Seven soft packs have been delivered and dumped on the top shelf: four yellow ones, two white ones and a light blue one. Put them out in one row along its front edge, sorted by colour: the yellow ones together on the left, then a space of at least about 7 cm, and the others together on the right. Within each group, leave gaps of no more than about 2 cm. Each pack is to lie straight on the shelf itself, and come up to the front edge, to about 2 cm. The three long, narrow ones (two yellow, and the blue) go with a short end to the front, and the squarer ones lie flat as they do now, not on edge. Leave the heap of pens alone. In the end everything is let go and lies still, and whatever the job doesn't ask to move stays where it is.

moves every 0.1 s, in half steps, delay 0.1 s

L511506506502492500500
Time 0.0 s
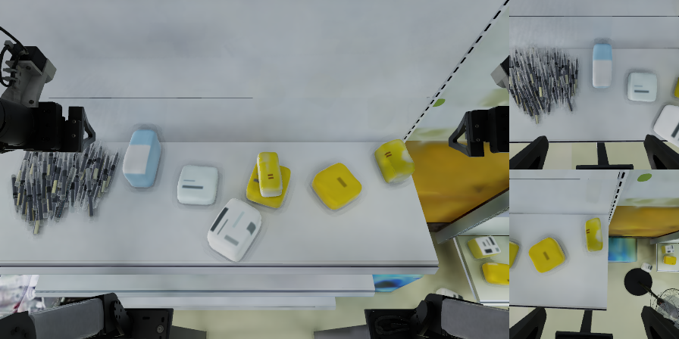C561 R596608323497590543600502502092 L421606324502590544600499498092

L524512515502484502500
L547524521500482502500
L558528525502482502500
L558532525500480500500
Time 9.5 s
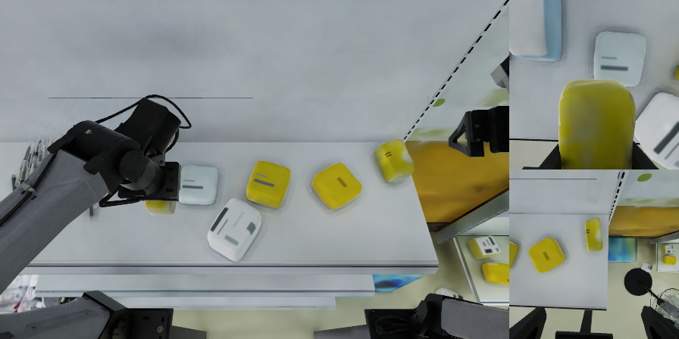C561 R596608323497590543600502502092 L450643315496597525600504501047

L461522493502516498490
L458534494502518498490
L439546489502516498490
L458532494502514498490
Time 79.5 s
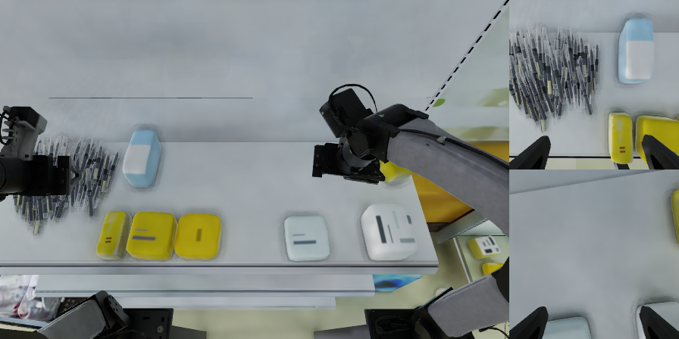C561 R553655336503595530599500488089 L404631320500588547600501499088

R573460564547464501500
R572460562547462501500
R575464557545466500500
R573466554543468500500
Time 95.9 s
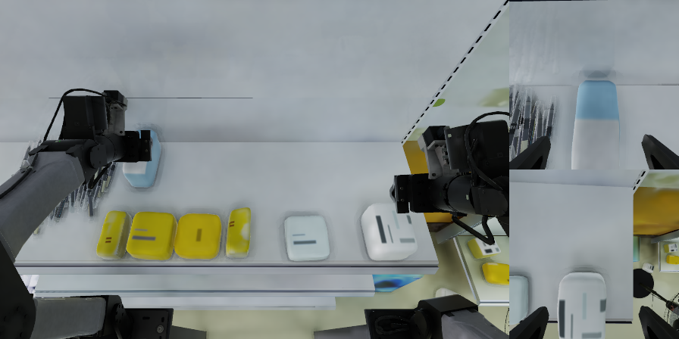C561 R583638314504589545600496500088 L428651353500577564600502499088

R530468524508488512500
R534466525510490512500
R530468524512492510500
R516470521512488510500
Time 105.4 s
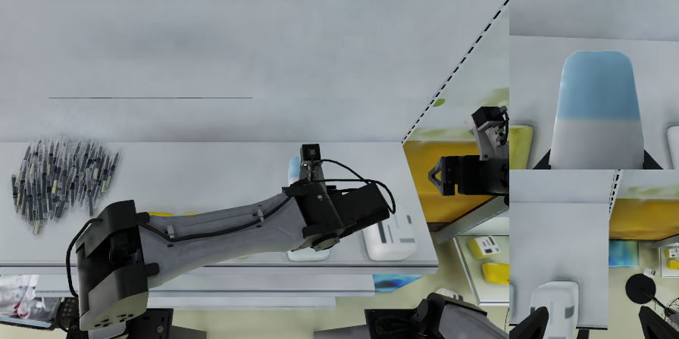C561 R598632320498587549600502501088 L531646315504576565600495499052

L524496478508492514490
L543500477508494510490
L529500477508496512490
L523508476506496511490
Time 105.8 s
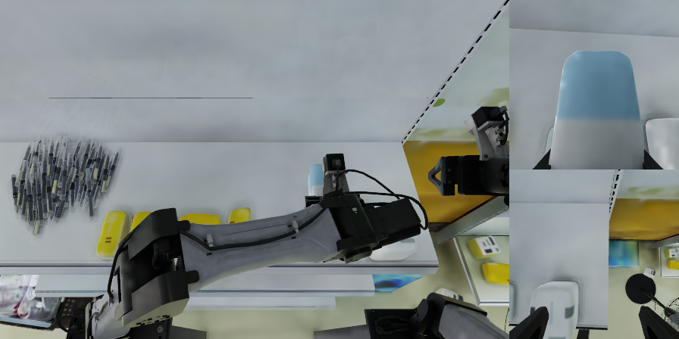C561 R598632320498587549600502501088 L539648312505575565600494499052

L526514482508494510490
L540520483509494506490
L525518484508496510490
L515524484506496509490
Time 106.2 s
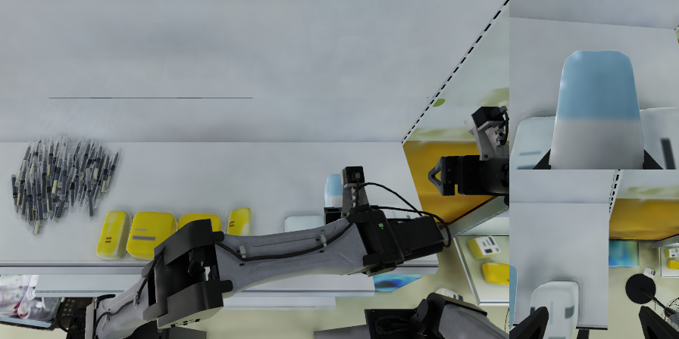C561 R598632320498587549600502501088 L550654308507575565600492499052

L508522491507496507490
L509520496509496508490
L511520496509498506490
L503516496509498508490
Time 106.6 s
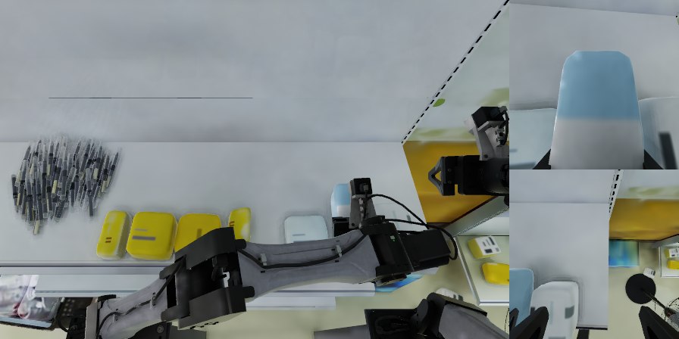C561 R598632320498587549600502501088 L554660306506576565600493499052

L494510499509498508490
L491506502509498508490
L487508504509498508490
L485514503508498510490
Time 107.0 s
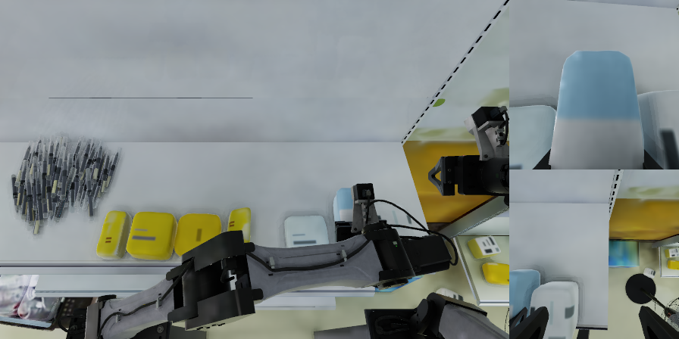C561 R598632320498587549600502501088 L555662305507576565600492498052

L479520502508498512490
L477522502508498514490
L476522500507498516490
L477514502508498514490
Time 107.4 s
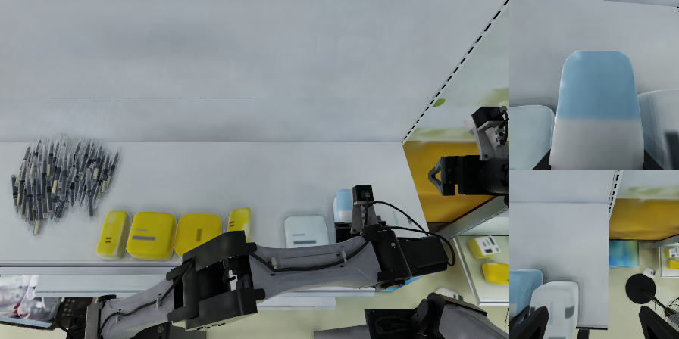C561 R598632320498587549600502501088 L555664305507576565600492498052

L477510502508498514490
L477508502508498514490
L479506502508498514490
L479506502508498514490
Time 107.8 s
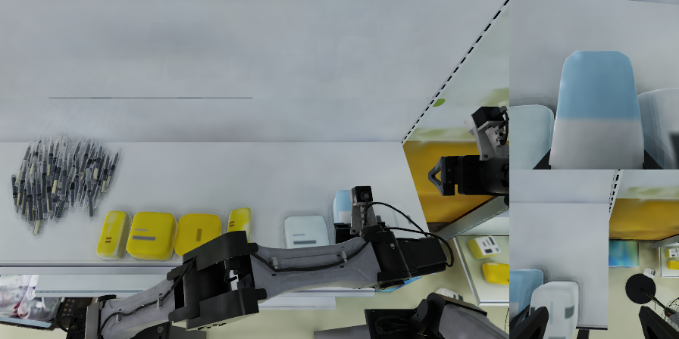C561 R598632320498587549600502501088 L555665305507576565600492498052

L480504500508498514490
L480504500506498511490
L484500499504498509490
L484498499503498507490
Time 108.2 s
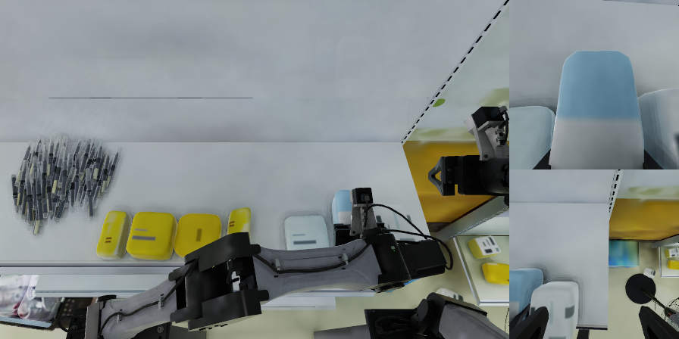C561 R598632320498587549600502501088 L555665305505574567600494498052

L486500501501498506490
L492502501
L496502499
hold
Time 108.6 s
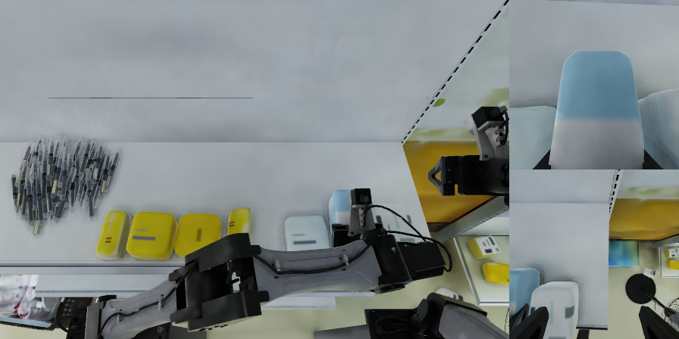C561 R598632320498587549600502501088 L553665305503573568600497499052

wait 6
L503500496
L505504495
L505504493
L506506491
L506506491
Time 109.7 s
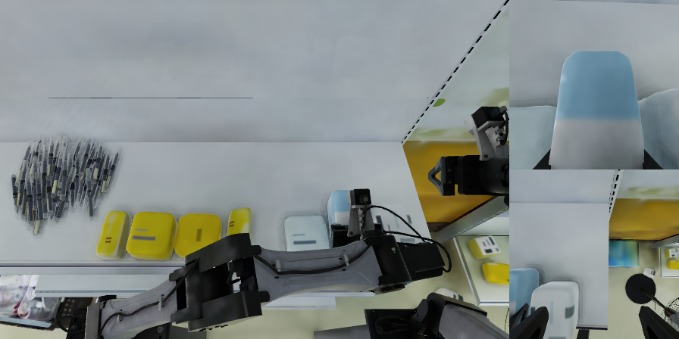C561 R598632320498587549600502501088 L553666305502573568600498499052

L506506491
L506506491498500498517
L506506491496500497517
L505506493496500499515
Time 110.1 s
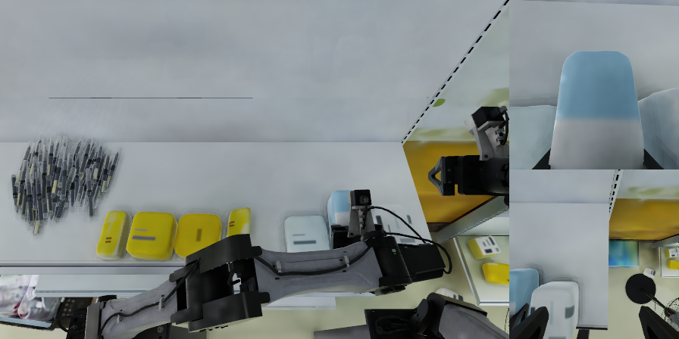C561 R598632320498587549600502501088 L553666305502573569600497500067

L505504495
L505502497
hold
L494484497498502502500
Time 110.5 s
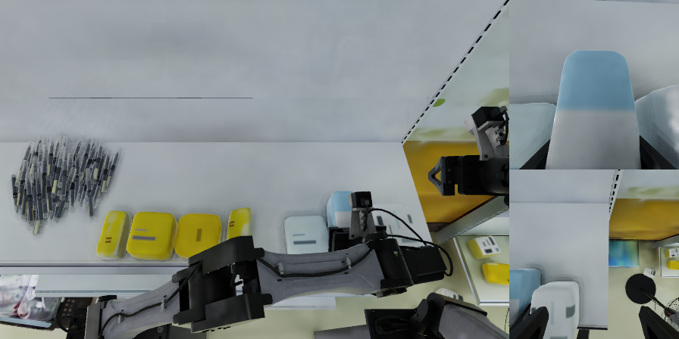C561 R598632320498587549600502501088 L553666305502573569600497500067

L489470496497502506500
L488454498497502506500
L490440498
L490420500496502501500
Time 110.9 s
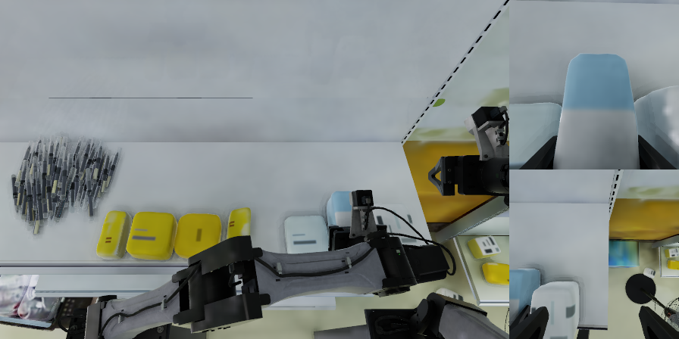C561 R598632320498587549600502501088 L553663304501573568600498500067

L487404502496502497500
L470402507493504493500
L448410509491504492500
L422422506489506496507
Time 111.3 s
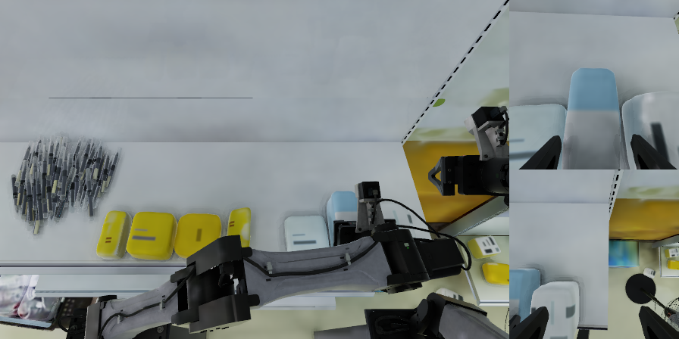C561 R598632320498587549600502501088 L551654303502575566600498499067

L412428512489504494507
L412442514489504494500
L415452511491506494507
L417458507491506494507
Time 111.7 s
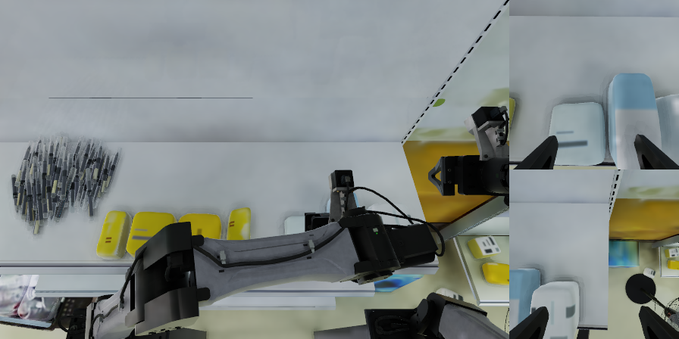C561 R598632320498587549600502501088 L535648304499579561600501500077

L417458507491508494500
L438458507493506493500
L436460506493506495507
L428464505490506498507
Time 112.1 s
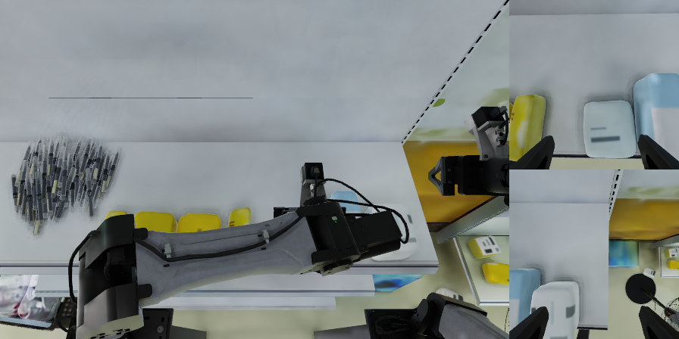C561 R598632320498587549600502501088 L524644304499581558600502499084

L410470502489506502500
L424470504492506501500
L420468502492506501500
L414470500492506501500
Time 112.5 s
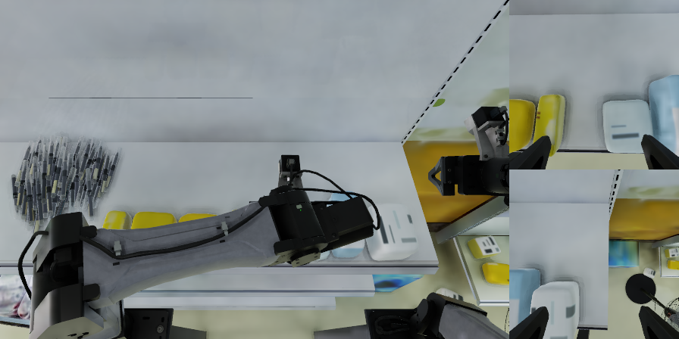C561 R598632320498587549600502501088 L513641305499584555600502499087

L398470499491506502500
L414472500492504501500
L423472500494504501500
L431480499494506501500
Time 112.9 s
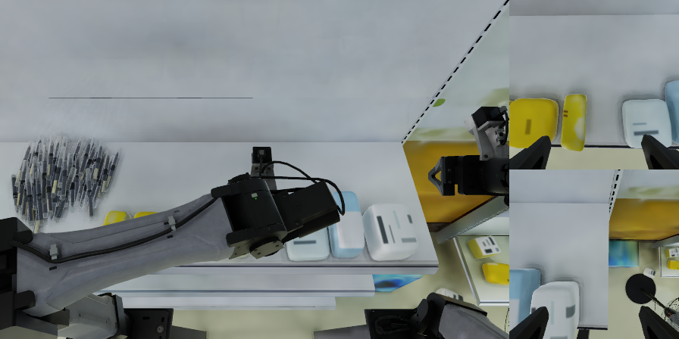C561 R598632320498587549600502501088 L502637306499585552600501500087

L429486497493506503500
L435484498494504501500
L446484496494504501500
L458490496496506501500
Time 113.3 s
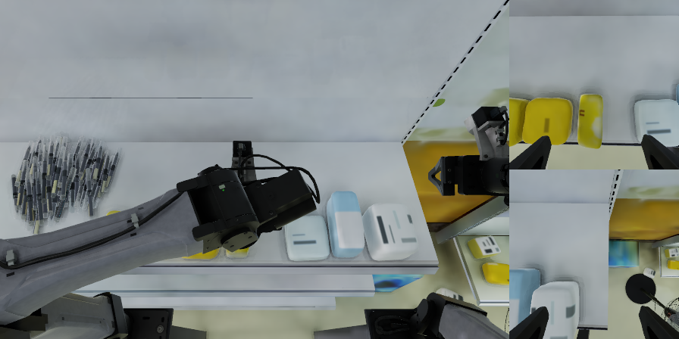C561 R598632320498587549600502501088 L494635306498586550600502500087

L462492495496506501500
L464492495
L462490497
L462490497498502498500
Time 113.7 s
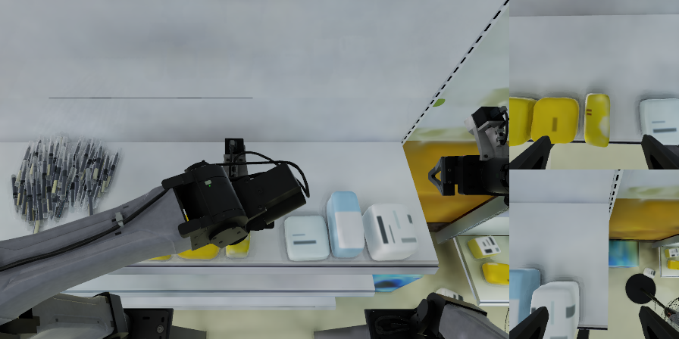C561 R598632320498587549600502501088 L491634306498587549600503500087

L462490497
L466490498
L472494497
L476496496
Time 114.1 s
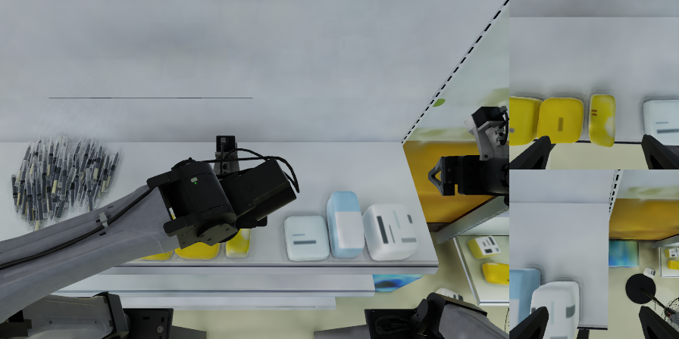C561 R598632320498587549600502501088 L488633307498587549600502501087

L481498494
L481496494
L481496494
L481496494
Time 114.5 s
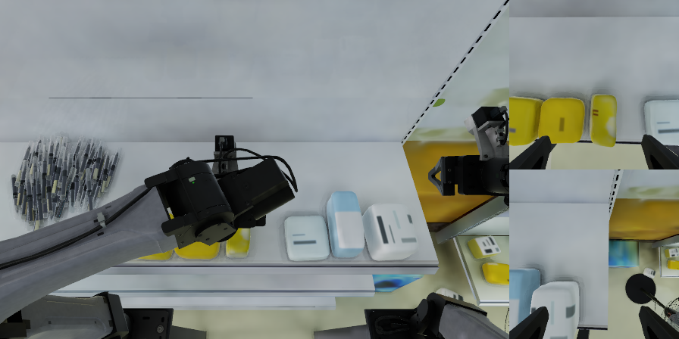C561 R598632320498587549600502501088 L488633307498587549600503500087

L486494497
L494496499
hold
L500504500
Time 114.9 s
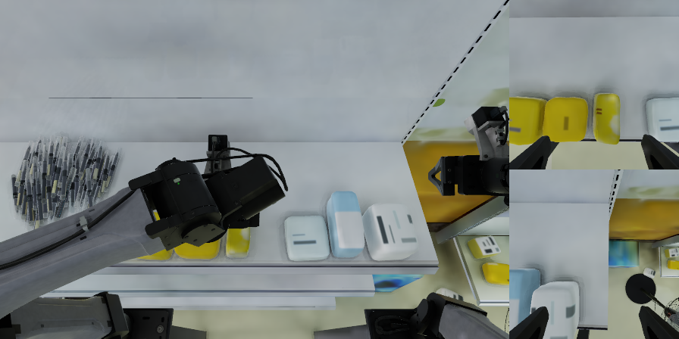C561 R598632320498587549600502501088 L486632306499587549600502499087

hold
hold
hold
hold
R493516493497498508460
